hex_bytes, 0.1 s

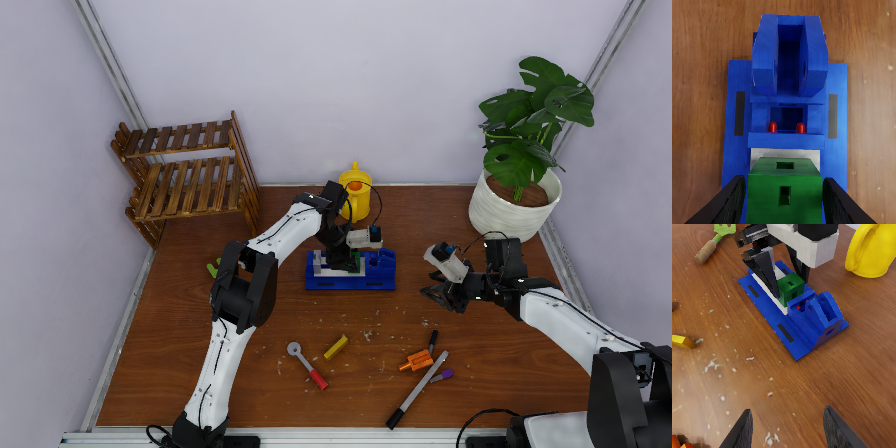R 203 754 427, -69 60 40, 53 5 85, 49. L 37 828 543, 49 87 0, 0 0 -100, 56. Camera 882, -1 78 63, 100 1 0

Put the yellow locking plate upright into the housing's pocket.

7FD79983977D7BF8B37528038017F9800800800627
